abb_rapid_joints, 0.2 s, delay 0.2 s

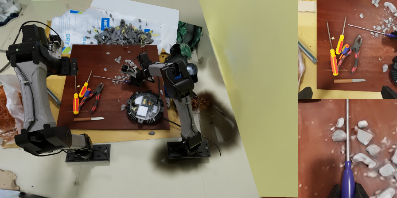R joints 25 128 85 -17 -31 -43, 421 50 17, 15 65 -75, 97 -24 -1, 23. L joints 12 76 99 -84 7 10, 275 292 321, 48 0 -88, 1 -100 1, 92. Camera -190 -28 888, 49 -3 -87, -4 -100 2
T_ROB_R: MoveAbsJ [25.5,128.2,84.8,-17.1,-30.9,-42.7], vmax, fine, tool0;
T_ROB_R: g_MoveTo 23.0;
T_ROB_L: MoveAbsJ [12.2,75.9,98.9,-84.1,6.8,9.8], vmax, fine, tool0;
T_ROB_L: g_MoveTo 92.0;

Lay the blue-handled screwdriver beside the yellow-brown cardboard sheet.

T_ROB_R: MoveAbsJ [25.5,128.2,84.8,-17.1,-30.6,-42.3], vmax, fine, tool0;
T_ROB_R: g_MoveTo 9.8;
